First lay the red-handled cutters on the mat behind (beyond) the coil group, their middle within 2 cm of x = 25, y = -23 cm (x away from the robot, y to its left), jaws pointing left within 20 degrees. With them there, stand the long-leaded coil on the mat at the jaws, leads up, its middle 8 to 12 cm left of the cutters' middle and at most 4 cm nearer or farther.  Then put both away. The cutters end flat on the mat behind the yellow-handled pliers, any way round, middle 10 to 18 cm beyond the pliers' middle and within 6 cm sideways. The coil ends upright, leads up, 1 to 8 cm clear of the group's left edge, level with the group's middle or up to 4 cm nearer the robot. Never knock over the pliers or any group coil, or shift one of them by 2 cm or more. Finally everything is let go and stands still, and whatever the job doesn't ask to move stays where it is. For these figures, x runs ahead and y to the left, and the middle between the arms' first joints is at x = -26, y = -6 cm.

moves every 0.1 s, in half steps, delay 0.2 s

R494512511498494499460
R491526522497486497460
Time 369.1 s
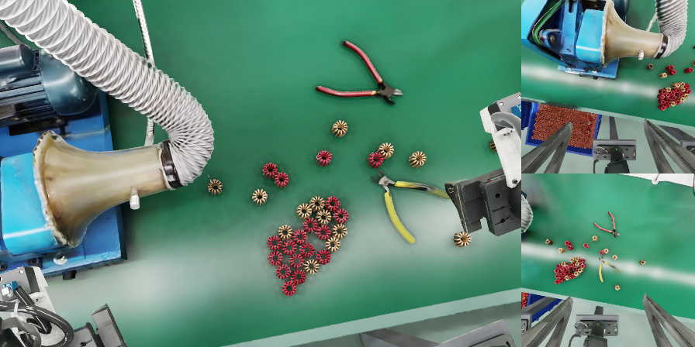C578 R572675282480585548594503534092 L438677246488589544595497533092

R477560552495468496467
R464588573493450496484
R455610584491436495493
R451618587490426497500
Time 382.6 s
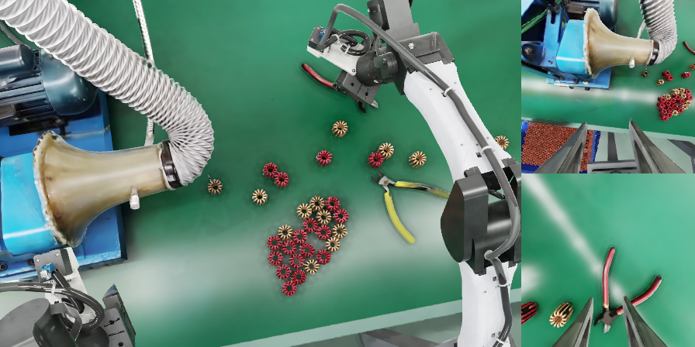C578 R541743345459588523545499589037 L443685254488584554596497526053

hold
hold
hold
hold
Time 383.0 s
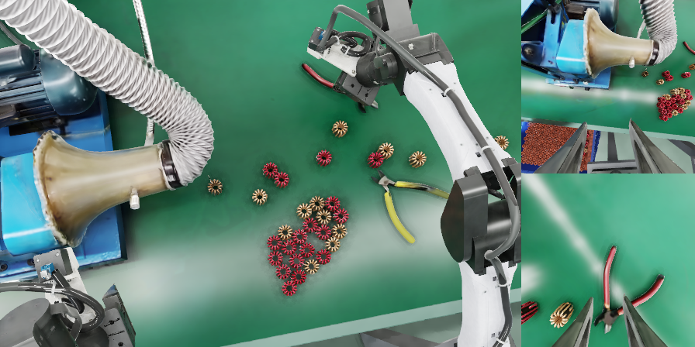C578 R541743344459588522545499589037 L443685254488584554596497526053

R497512501496498499500
R496528501494496500500
R493538502492496499500
R492532506496496501500
R491518510499494502500
R490504512501494503500
R489500513503496503500
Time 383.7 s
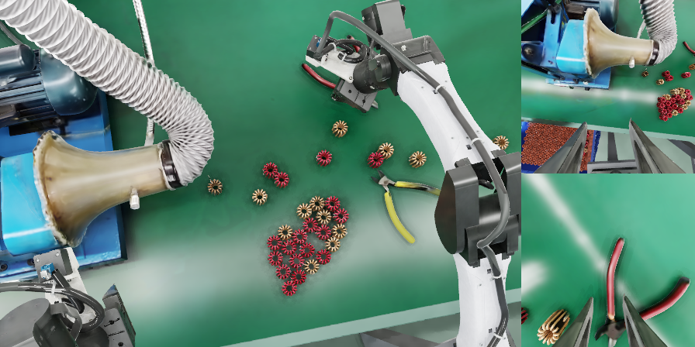C578 R541751343460590516545504589037 L443685254488584554596497526053

R491502510501496503500
R491504510
R491502510
R491506508
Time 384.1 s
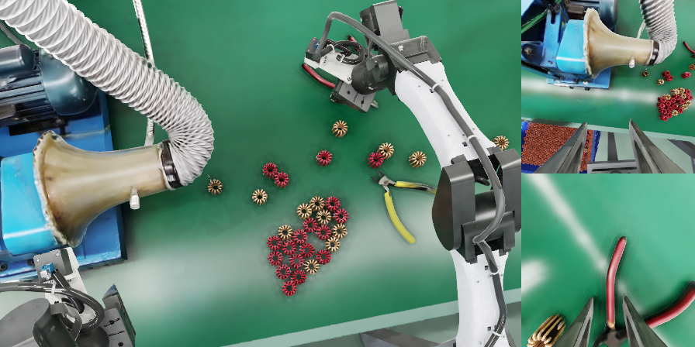C578 R541753343460590515545505589037 L443685254488584554596497526053

R493510508
R494510506
R494510505
R494510505
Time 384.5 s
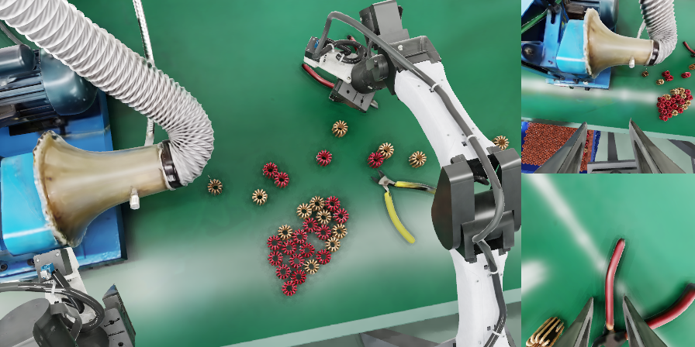C578 R541754344459590515544505590037 L443685254488584554596497526053

R495510503
R495510503
R497510503
R497510501
R497508501
